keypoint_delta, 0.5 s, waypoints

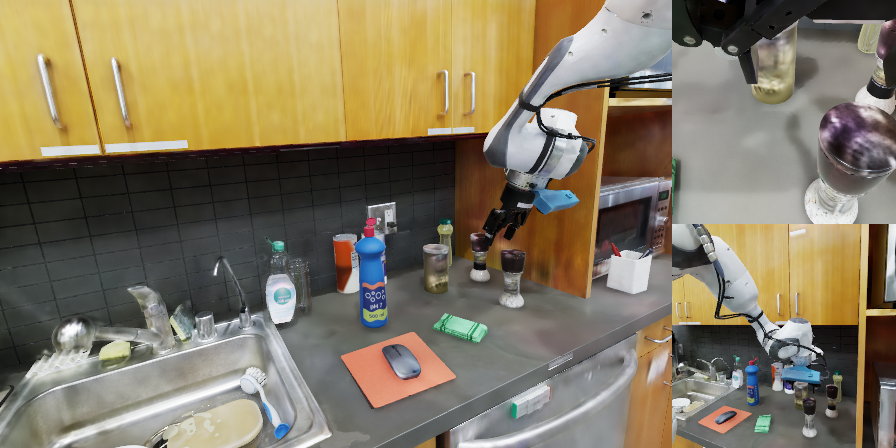R 413 263 842, -22 93 30, 85 3 53, 87. Camera 441, -2 21 98, 100 8 0

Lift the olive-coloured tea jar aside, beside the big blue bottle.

R456544582476480469406474528
